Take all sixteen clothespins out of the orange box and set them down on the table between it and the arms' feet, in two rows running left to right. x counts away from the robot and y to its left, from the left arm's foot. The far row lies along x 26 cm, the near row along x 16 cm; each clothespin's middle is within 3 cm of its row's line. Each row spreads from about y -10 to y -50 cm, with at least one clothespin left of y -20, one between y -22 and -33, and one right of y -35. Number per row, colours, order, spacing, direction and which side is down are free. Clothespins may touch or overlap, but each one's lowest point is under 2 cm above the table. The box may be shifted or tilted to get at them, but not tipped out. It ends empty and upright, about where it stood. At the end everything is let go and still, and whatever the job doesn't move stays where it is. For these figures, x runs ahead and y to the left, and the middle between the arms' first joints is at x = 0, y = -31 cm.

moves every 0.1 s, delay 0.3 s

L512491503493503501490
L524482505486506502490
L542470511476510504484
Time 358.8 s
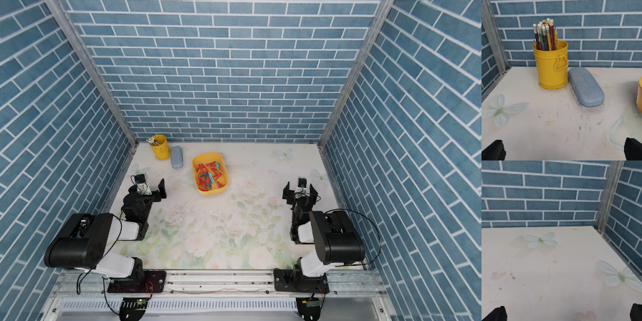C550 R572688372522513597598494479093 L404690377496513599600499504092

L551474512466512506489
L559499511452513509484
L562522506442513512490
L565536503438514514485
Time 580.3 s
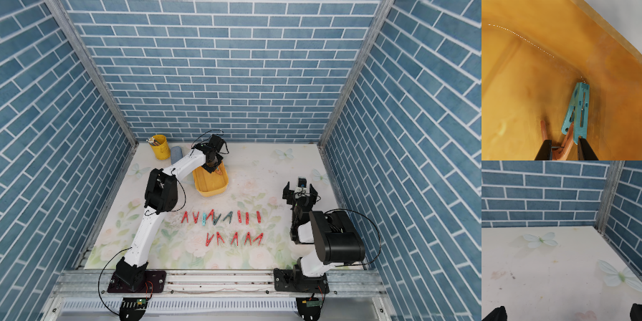C550 R572688372522513597598493479093 L469713415501587550559459570021

L498507498500500503500
L499506498500501503500
L499505498500501503500
L499505498500501503500
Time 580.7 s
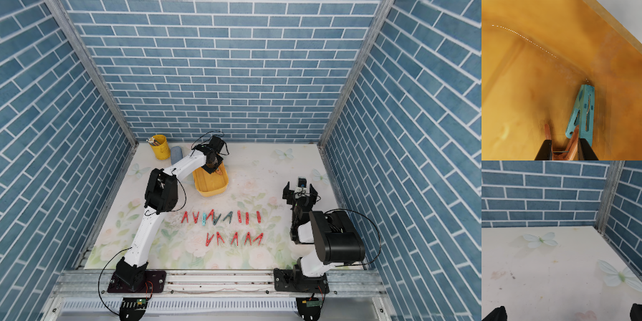C550 R572688372522513597598493479093 L469714416500586550559459570021

L499504498
L500503499
hold
hold
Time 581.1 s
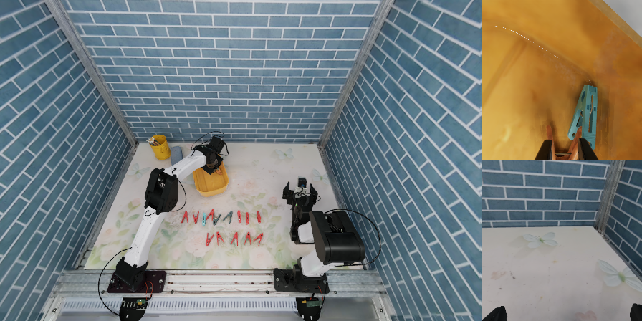C550 R572688372522513597598493479093 L469715415499587550560460569021

hold
hold
L499504499
L499507499499499500500
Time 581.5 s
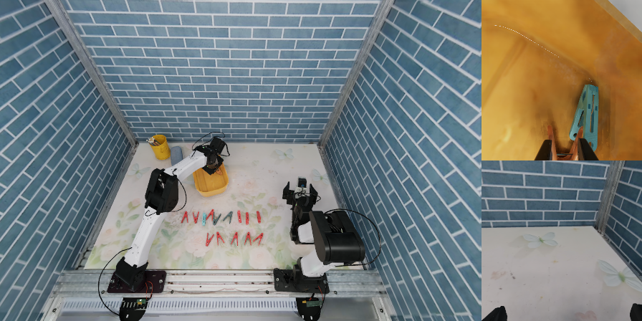C550 R572688372522513597598493479093 L469715415499586551561461569021

L499508499
L499507500498499500500
L499510499
L499512498497499501500
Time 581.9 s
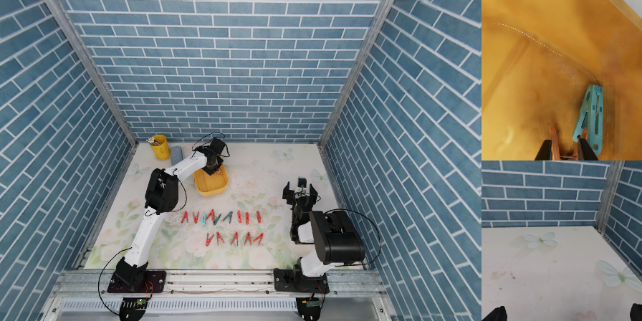C550 R572688372522513597598493479093 L469716415498586550561461569021

L499515498497499501500
L498517497496499501500
L498519497496499501500
L498522497495499502500
L498525496495499502500
L497526496495499502500
L497529495494499502500
L497532495494499502500
L497533494493499503500
L497534494493499503500
L496534494493499503500
L497530494494499502500
L497528494494499502500
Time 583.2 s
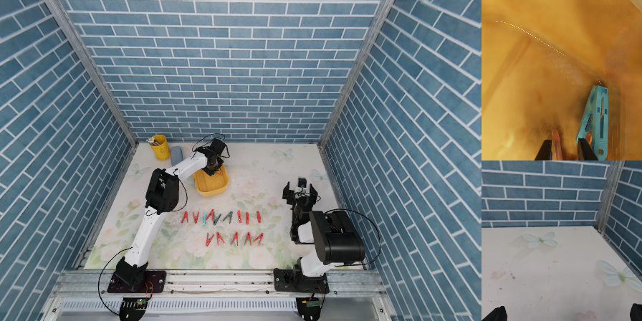C550 R572688372522513597598493479093 L468719414498587549561463570021

L497531494494499502500
L496532494493499502500
L496535493493499503500
L496538492492499503500
L496539492492499503500
L500500500500500500500
L500500500
hold
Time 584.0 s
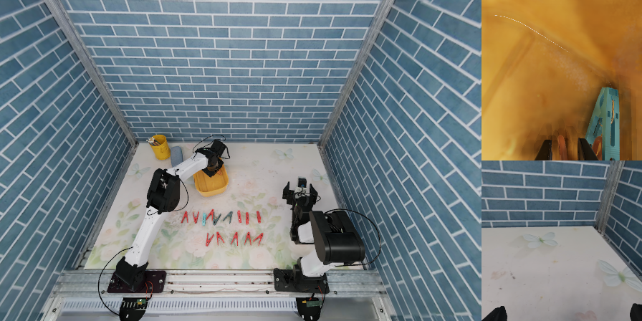C550 R572688372522513597598493479093 L468720415497587548562464570021

hold
L500502499500500500479
L500502500500500500479
L500502499500500500493
hold
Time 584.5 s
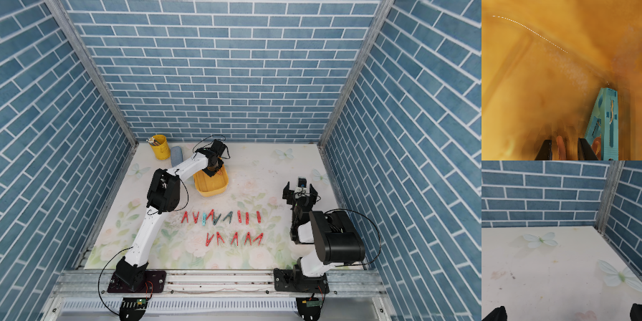C550 R572688372522513597598493479093 L468720415497587549562463570007

hold
hold
hold
hold
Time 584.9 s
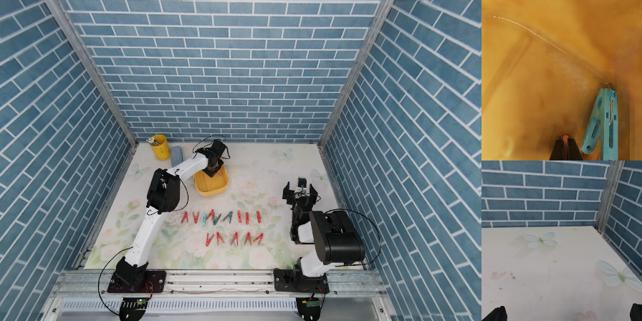C550 R572688372522513597598493479093 L468720415497587549562463570004

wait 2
L499497495
L498492490500500499496
L497487484501500499496
L497482483503500498496
L501465493508500496496
L505449504512499494496
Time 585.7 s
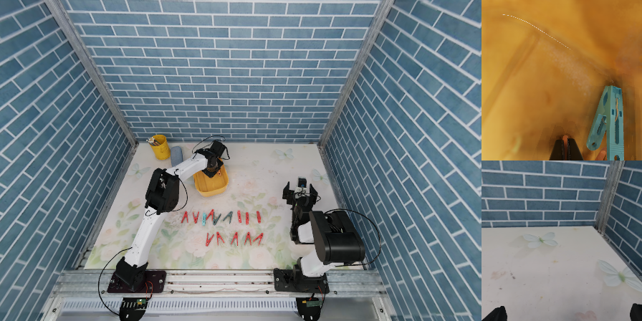C550 R572688372522513597598493479093 L467720411496588548562464570004

L504434500510503495496
L501428489506506497496
L494443460500510500496
L490462436495514503496
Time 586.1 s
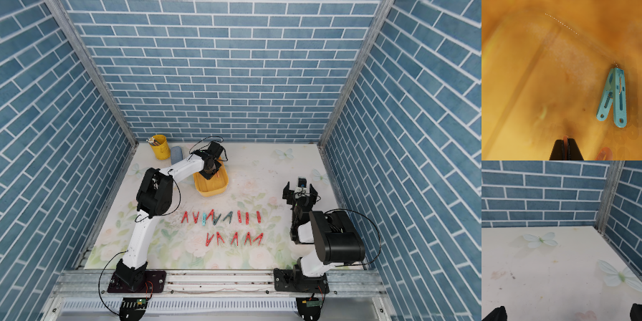C550 R572688372522513597598493479093 L467712407499586551562461568004

L488488418492518504496
L490501417492520503496
L492510420493522502496
L495512426495523500496
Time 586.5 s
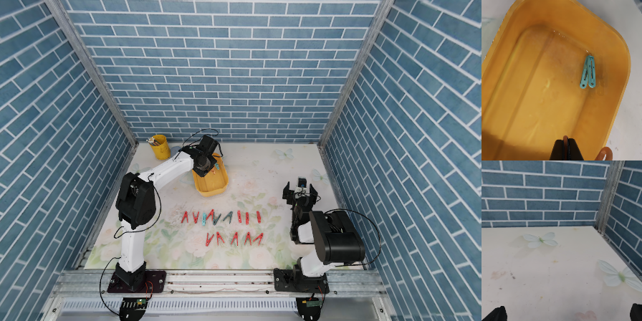C550 R572688372522513597598493479093 L463693391503585552570461560004

L497515430496523499496
L498518431496523498496
L498523433497523497496
L498527433497522497496
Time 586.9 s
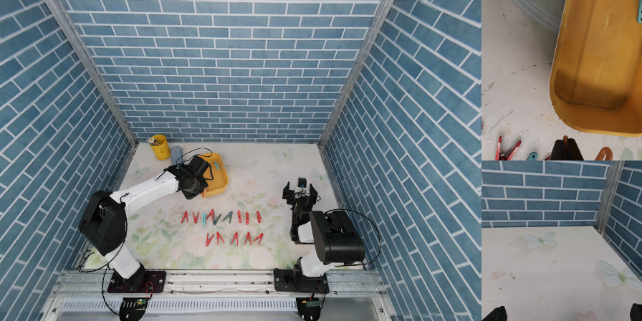C550 R572688372522513597598493479093 L456699361508590542583470547004

L500528442497521497496
L503527452498519496496
L505524469498516496496
L506523478499513496496
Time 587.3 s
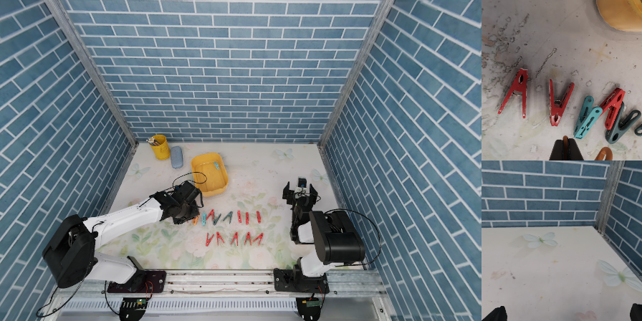C550 R572688372522513597598493479093 L451708336516593534592474528004

L509518491500508495496
L511515497500505495496
L512509503501503495496
L511506504501502496496
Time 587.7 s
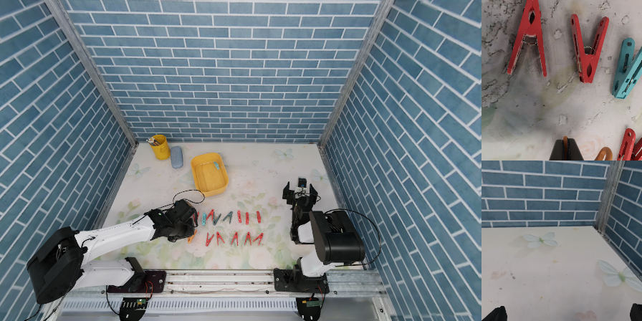C550 R572688372522513597598493479093 L449717325520594529596475516004

L509505502500502497515
L507504501499501498515
L506503501498501498512
L506503500
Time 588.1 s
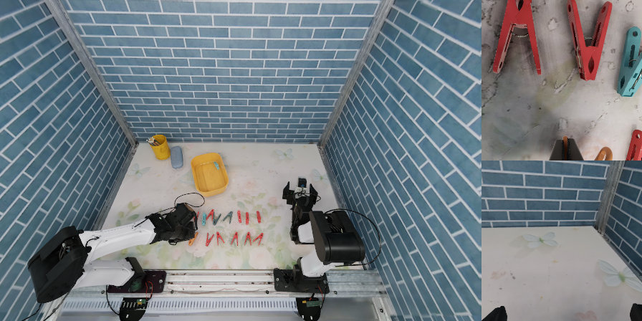C550 R572688372522513597598493479093 L451719325523592531595472514006

L505503500
L505502500
L504501501
L504499501
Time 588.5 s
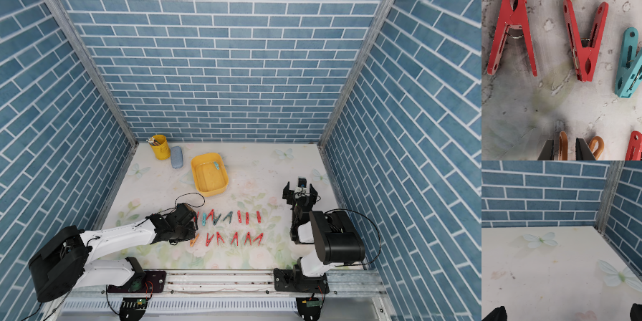C550 R572688372522513597598493479093 L451719325523592531595472513018

L504498502
L503498502
L502498503
L502497503
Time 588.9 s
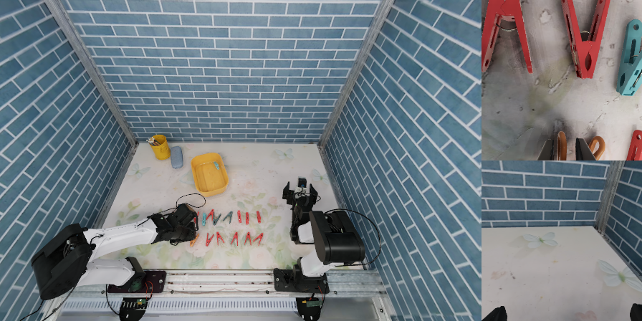C550 R572688372522513597598493479093 L452720325524593529595471513018

L502498502
hold
hold
hold
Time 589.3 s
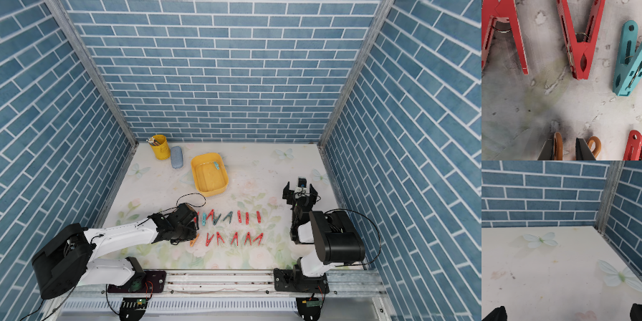C550 R572688372522513597598493479093 L453720325525592529595470513018

L499493499
L498486499
L498470507
L498458514
L501454535500499501509
L503458549498500502509
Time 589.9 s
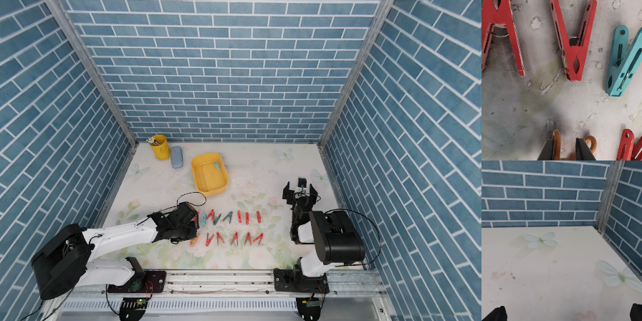C550 R572688372522513597598493479093 L453716326525592530595470513018

L505471561496501504505
L508482564495503504500
L510489565496503504500
L512491566497501503500
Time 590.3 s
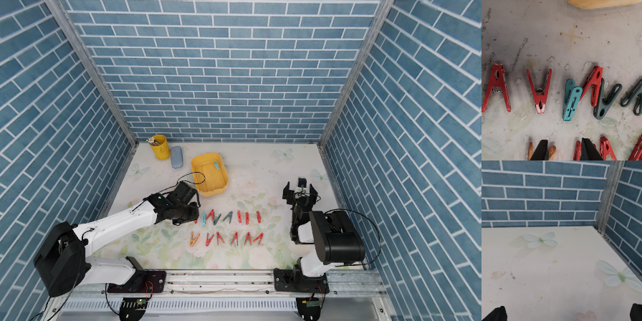C550 R572688372522513597598493479093 L457701342527590534593467515026

L512493568499496502500
L512496570501492501500
L511501571502488500500
L509505573503484500500
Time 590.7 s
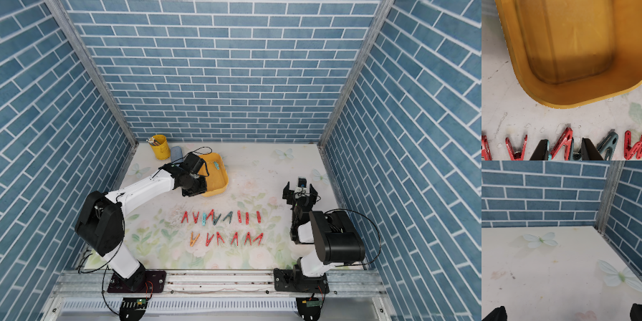C550 R572688372522513597598493479093 L463695372525590535593468516026

L506510569504481500500
L504513564504480500500
L501517546503481500500
L500519533503483500500
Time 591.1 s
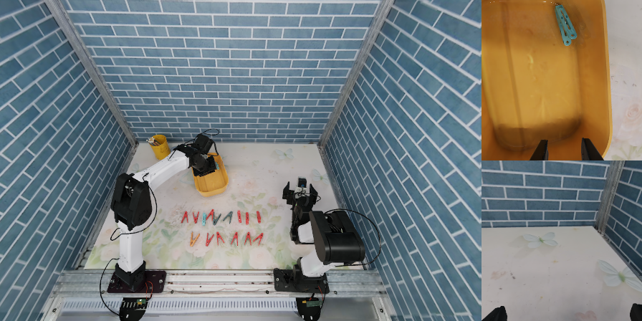C550 R572688372522513597598493479093 L469694395524588542591465522026

L496520516501487501500
L496518511501490501500
L497511508502493501500
L498507506502495501500
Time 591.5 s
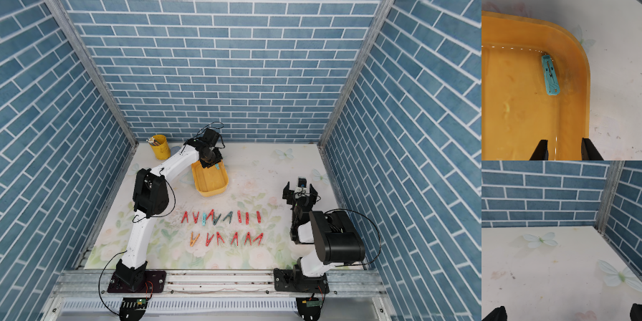C550 R572688372522513597598493479093 L472700410518585549585462535026

L497505505502496501500
L497506504501497501500
L497506502500497501500
L497507501500497501500
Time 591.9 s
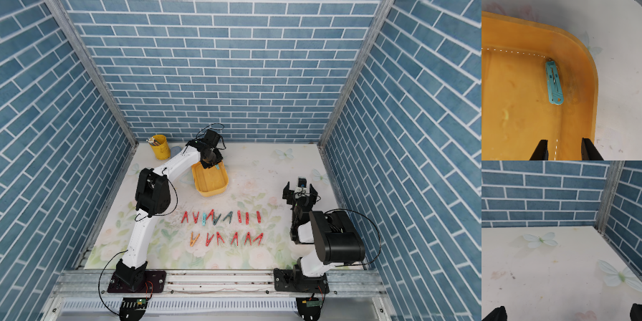C550 R572688372522513597598493479093 L472701412516585551584461538026

L497507501
L497507501
L498507499
L499506498
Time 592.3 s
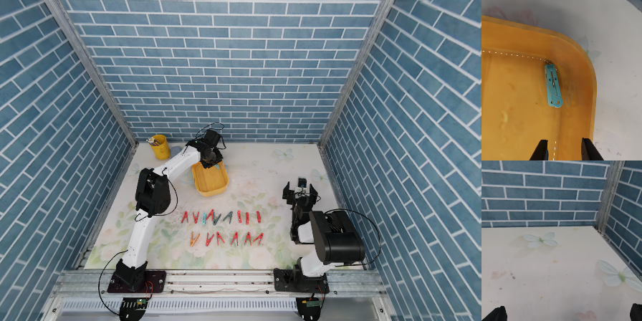C550 R572688372522513597598493479093 L472701413515584552583461539026

L499504498
hold
hold
hold
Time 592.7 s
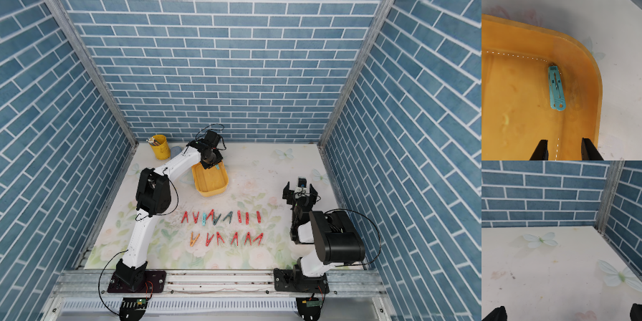C550 R572688372522513597598493479093 L471702413514585551583462540026

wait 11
L499505511501500499500
L497512523503500499500
L498519530504500498500
L497523533504500498500
L498518526504501498500
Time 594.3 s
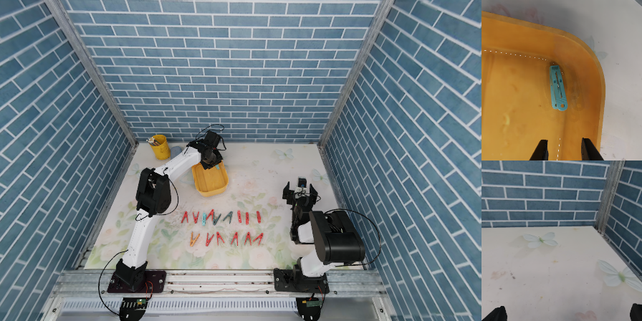C550 R572688372522513597598493479093 L472704414514584552583461540026

L502509520504501498500
L504501514504502498500
L505498511504502498500
L504498509503502498500
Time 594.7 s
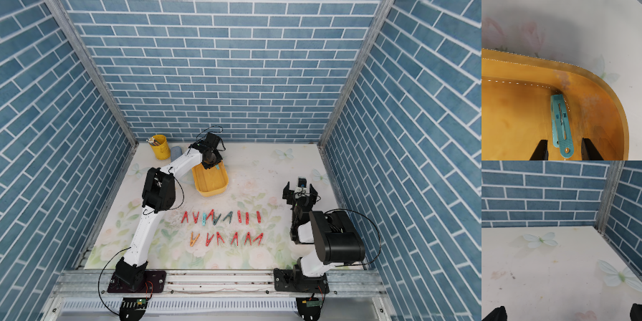C550 R572688372522513597598493479093 L470713421513584553582461541026

L503499506502502499500
L503500505
L502500504
L502500504
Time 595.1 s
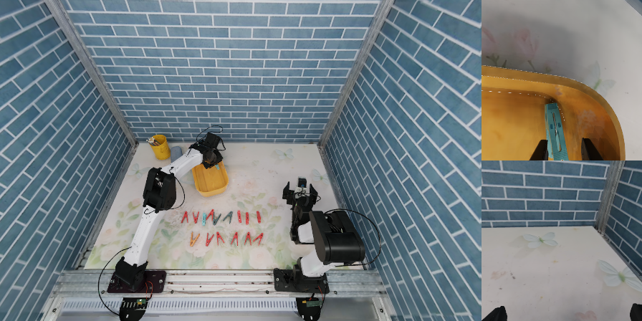C550 R572688372522513597598493479093 L470712423514582555582459540026

L502500504
L502500504
L501500503
L500499502
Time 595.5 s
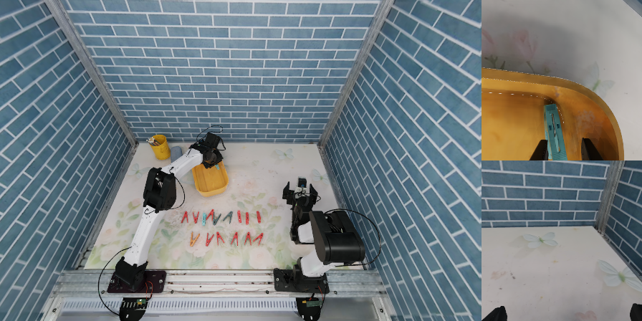C550 R572688372522513597598493479093 L471712423514582556582459539026

hold
hold
hold
hold
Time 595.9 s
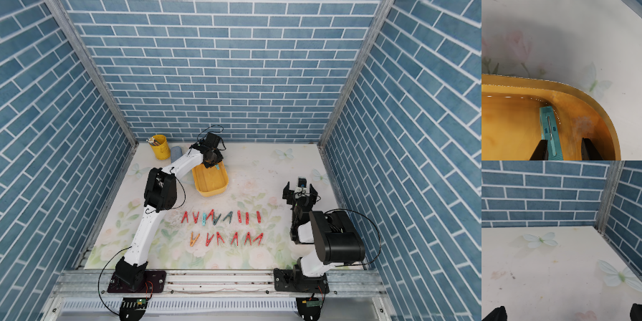C550 R572688372522513597598493479093 L471712424515582555582458538026

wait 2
L502502499
L503505499499500500500
L504507498
L503511497498500501500
L503512496497500501500
L502512496
L502512496497500501500
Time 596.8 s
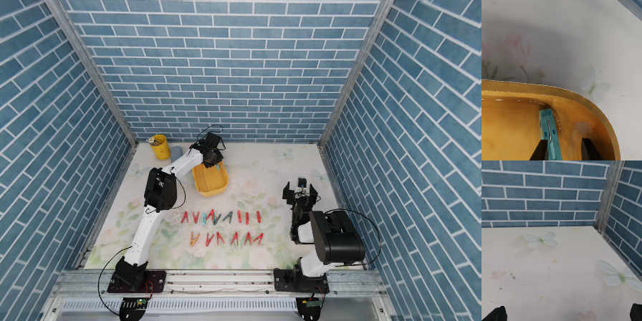C550 R572688372522513597598493479093 L471713424516582556582458538026

L501512494497500501500
L502512494497500501500
L501513494497500501500
L501515493496500501500
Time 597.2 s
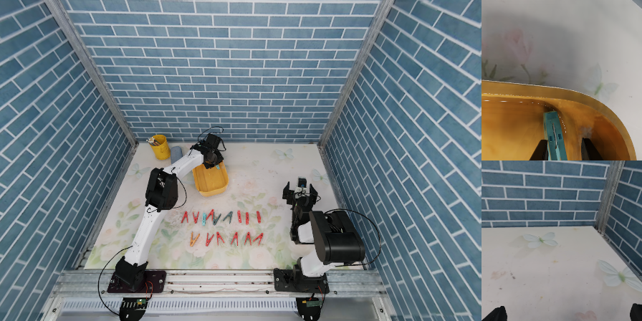C550 R572688372522513597598493479093 L471716424515582555583459539026

L501515493496500501500
L501516493496500501500
L501516493496500501500
L501514493496500501500
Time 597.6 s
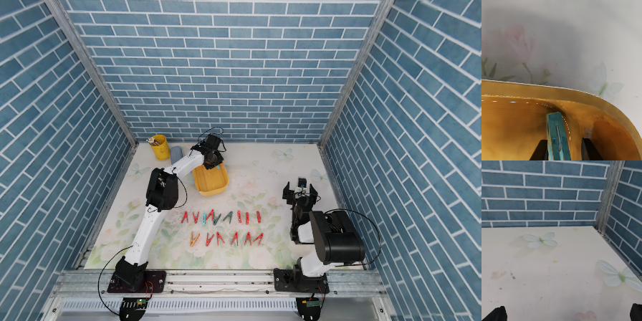C550 R572688372522513597598493479093 L471718424515583554583460539026

L501515493496500501500
L501515493496500501500
L501516493496500502500
L500519492495500502500
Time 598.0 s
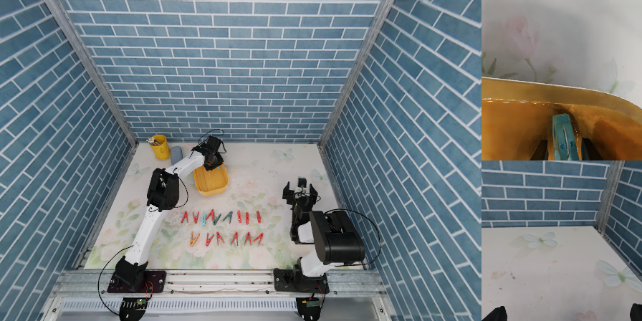C550 R572688372522513597598493479093 L471720424514584553583461540026

L500522491495500502500
L500500500500500500500
hold
hold
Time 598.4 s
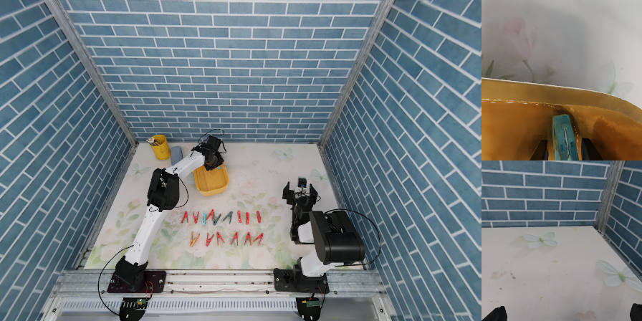C550 R572688372522513597598493479093 L471720424515584553583460540026

hold
L500501500500500500473
L500501500500500500473
L500501500500500500489
L500501499500500500489
L500501499500500500489
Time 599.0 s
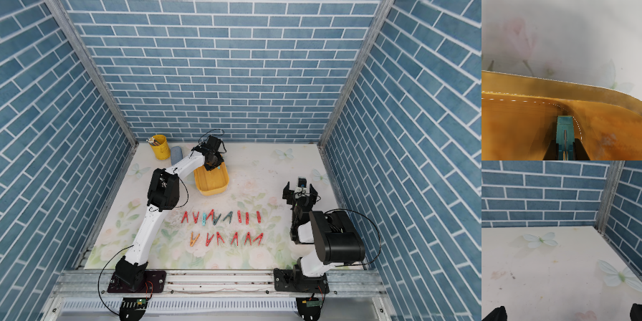C550 R572688372522513597598493479093 L471720424515583553583460540011

hold
L500502498
L499502498
L499502498
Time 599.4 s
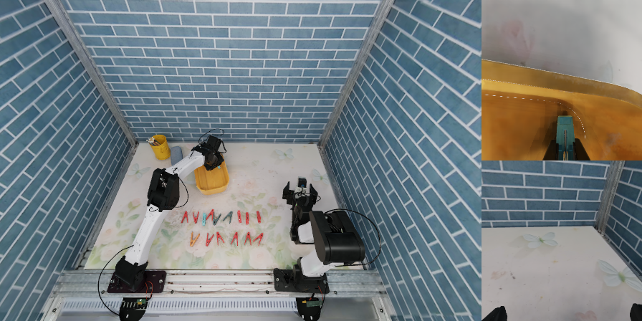C550 R572688372522513597598493479093 L471719425515583554583460539011

L499501498
hold
hold
hold
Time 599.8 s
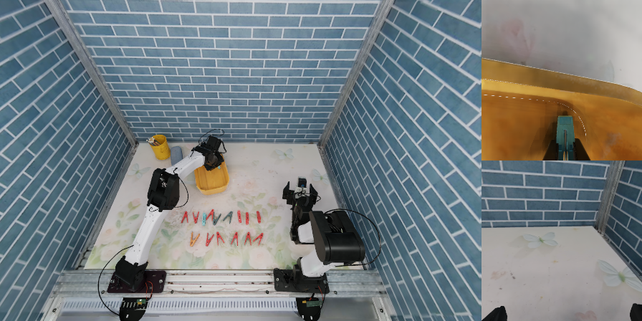C550 R572688372522513597598493479093 L471720425515583554583460539011

L499501498
L499501498
L500490499501500500490
L501480501502500499490
L502463503505500498490
L503447505508500497490
L499430490507501498490
